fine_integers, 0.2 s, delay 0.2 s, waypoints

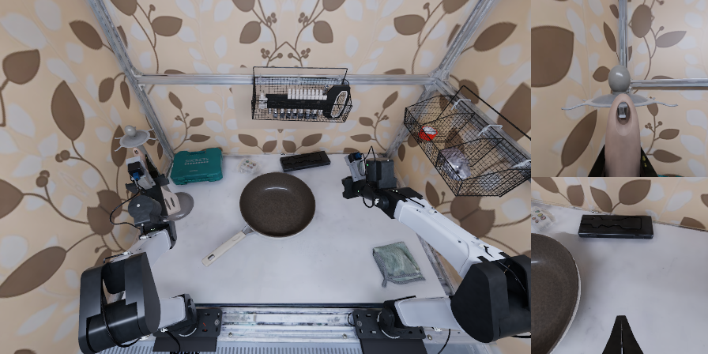R 415 -220 200, 74 20 -64, 27 -96 0, 0. L 380 443 352, 84 37 39, 42 -91 -5, 24. Camera -54 64 800, 63 1 -77, 1 -100 -1
41503,-21975,19985,-27268,-3733,-12694,0,38022,44286,35190,-15307,-2821,-22758,2368

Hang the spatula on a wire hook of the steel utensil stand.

41528,-21956,19993,-27308,-3668,-12674,0,38875,44690,34959,-15429,-2843,-22790,0
